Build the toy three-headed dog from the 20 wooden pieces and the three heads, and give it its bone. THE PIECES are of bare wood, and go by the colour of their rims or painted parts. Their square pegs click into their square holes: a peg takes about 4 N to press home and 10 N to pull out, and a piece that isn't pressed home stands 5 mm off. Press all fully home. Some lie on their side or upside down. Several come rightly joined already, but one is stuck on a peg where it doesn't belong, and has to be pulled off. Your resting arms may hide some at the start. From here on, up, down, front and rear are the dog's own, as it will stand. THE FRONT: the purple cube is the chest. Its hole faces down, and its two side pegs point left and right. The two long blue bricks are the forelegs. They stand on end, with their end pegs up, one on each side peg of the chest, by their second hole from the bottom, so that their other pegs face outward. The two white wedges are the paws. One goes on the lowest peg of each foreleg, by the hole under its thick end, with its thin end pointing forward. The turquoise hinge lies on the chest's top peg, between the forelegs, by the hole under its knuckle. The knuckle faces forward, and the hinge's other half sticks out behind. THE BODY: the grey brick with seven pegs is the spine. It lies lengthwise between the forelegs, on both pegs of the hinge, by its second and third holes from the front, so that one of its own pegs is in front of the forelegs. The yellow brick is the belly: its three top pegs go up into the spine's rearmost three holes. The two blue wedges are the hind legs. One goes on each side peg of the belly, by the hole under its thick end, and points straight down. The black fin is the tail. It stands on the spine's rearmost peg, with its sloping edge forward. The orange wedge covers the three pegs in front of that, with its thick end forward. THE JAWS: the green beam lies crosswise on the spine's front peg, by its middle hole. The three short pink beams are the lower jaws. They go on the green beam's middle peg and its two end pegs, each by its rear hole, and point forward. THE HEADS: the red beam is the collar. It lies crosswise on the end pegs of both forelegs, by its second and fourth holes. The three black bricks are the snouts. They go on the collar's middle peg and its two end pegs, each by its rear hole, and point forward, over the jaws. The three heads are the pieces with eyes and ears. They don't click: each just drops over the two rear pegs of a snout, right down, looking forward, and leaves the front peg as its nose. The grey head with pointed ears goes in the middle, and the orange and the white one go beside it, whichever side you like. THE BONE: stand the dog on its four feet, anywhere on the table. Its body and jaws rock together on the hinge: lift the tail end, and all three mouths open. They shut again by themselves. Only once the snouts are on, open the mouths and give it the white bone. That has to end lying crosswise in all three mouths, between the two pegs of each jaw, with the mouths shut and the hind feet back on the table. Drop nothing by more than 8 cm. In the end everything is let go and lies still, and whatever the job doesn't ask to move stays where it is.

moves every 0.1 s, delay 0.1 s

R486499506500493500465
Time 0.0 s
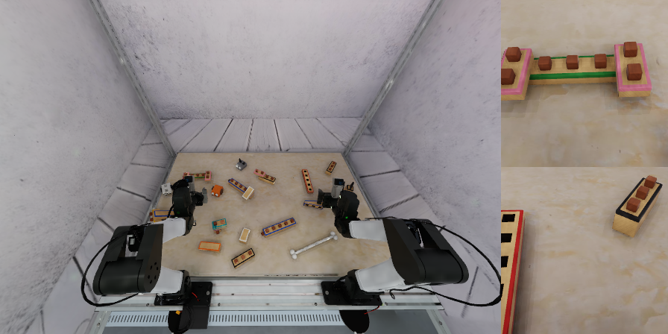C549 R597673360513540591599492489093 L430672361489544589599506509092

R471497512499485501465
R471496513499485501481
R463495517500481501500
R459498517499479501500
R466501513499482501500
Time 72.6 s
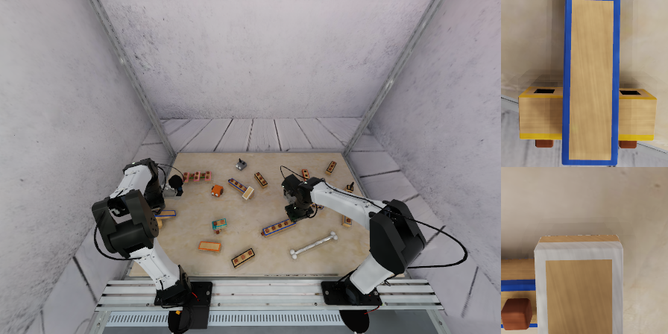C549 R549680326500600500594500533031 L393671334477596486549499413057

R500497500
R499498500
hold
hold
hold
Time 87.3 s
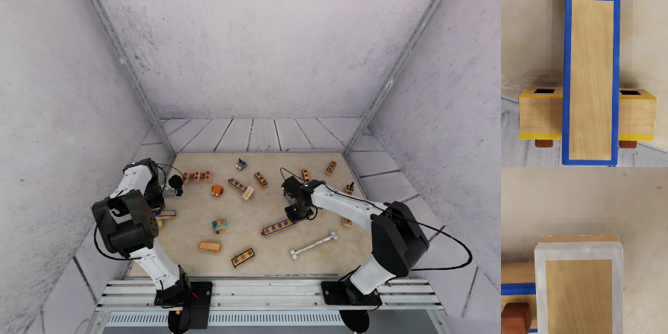C549 R549681326500600503594499533031 L393671334477596486549499413057

R499508497
R500508497
R500508497
R500508497
R500508497
R500508497
R500508497
R500508497
R501501498
R501495499
R500494500
R500492500
R500493500
R500493500
R500493500
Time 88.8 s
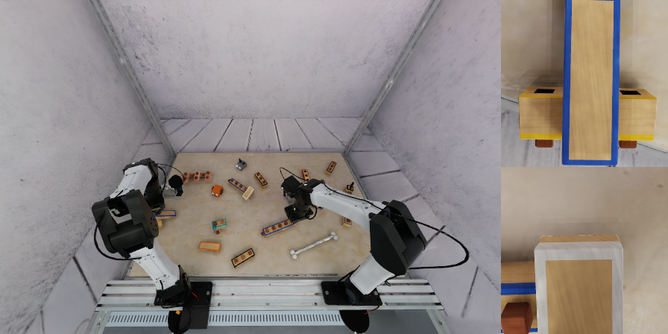C549 R549681326500600502594499533031 L393671334477596486549499413057

R500493500
R500493500
R500493501
R500494502
R500496502
R500497501
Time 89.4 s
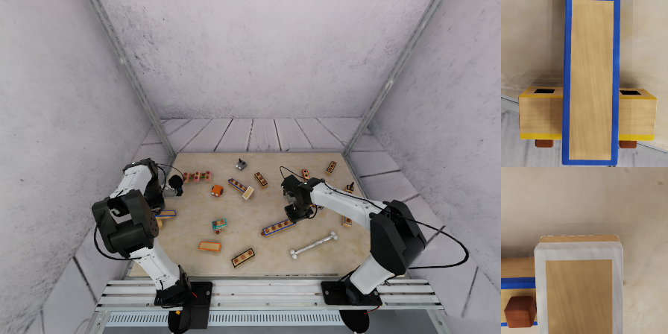C549 R549680325500600501594500533031 L393671334477596486549499413057

R500498501
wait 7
R498501500501499500490
R497503499
R497504499
R497505499
R498505498
R499505498
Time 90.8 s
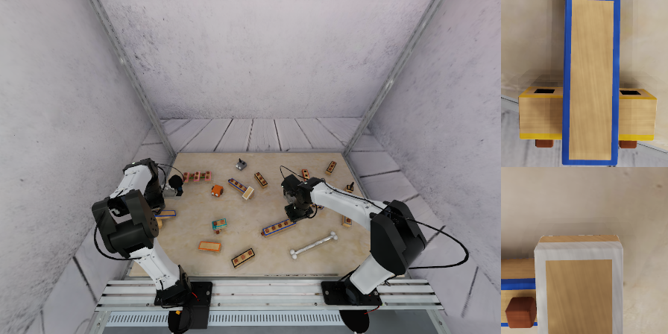C549 R549680326500600501594500533031 L393671334477596486549499413057

R499505497
R499505497
R499505496
R500504497
R499503498
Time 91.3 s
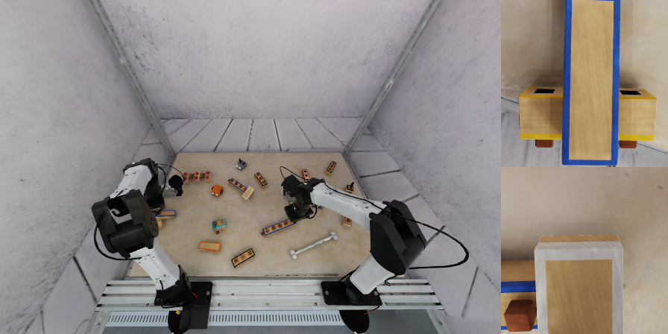C549 R549681326500600501594500533031 L393671334477596486549499413057

hold
hold
hold
hold
hold
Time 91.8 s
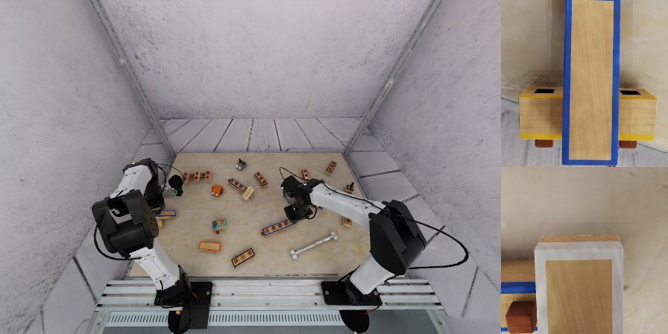C549 R549681325500600501594500534031 L393671334477596486549499413057

R501500499
R501499498
R501499498
R500499498
R500500499
hold
R501500499
R501500499
R501501499
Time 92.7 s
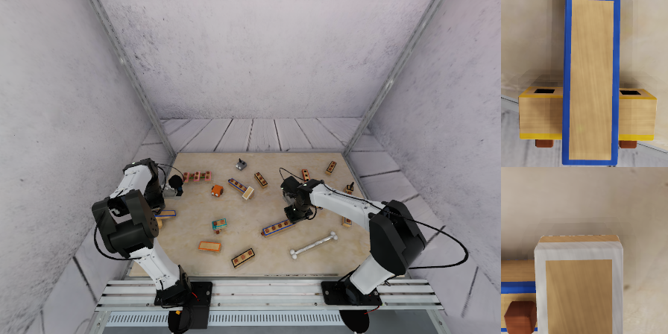C549 R549682325500600501594500534031 L393671334477596486549499413057

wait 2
R500500500
hold
R500501500
hold
R500502500
R500504500
R500506500
